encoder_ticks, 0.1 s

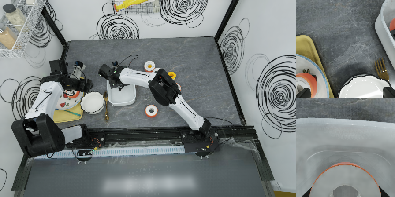R joints 57 142 119 -46 24 43, 354 134 31, 52 7 -85, 18 -98 3, 70. L joints 11 67 45 -40 14 22, 281 315 126, 51 -15 -84, -26 -97 1, 89. Camera -191 -21 841, 46 -2 -89, -4 -100 0
2702,3658,3402,1528,2322,2536,70,2170,2806,2564,1595,2210,2300,89

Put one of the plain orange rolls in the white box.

2702,3659,3386,1547,2320,2538,30,2170,2806,2564,1595,2210,2300,90
